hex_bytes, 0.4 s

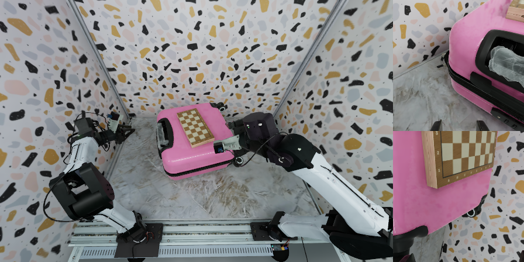R 144 441 353, -33 60 73, -26 -80 54, 87. L -340 559 481, 60 36 72, 78 -2 -63, 28. Camera 802, 1 77 64, 100 -1 0

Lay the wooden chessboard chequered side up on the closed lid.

7FD8047FE800800800154800800800800800800B45
